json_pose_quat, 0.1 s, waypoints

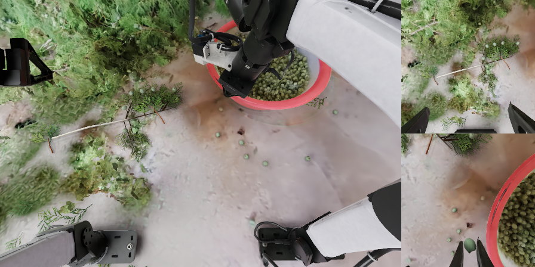R 337 -79 182, 16 20 -97, 86 -51 4, 14. L 275 292 311, 45 -1 -89, 1 -100 2, 92. Camera 54 -4 564, 41 -1 -91, -1 -100 1
{"right": {"position": [0.337, -0.079, 0.182], "rotation": [0.046, -0.861, -0.493, -0.119], "gripper": 0.014}, "left": {"position": [0.275, 0.292, 0.311], "rotation": [0.008, 0.972, 0.009, 0.233], "gripper": 0.092}}

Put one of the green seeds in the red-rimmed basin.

{"right": {"position": [0.384, -0.110, 0.174], "rotation": [0.058, -0.883, -0.451, -0.115], "gripper": 0.011}, "left": {"position": [0.275, 0.292, 0.312]}}
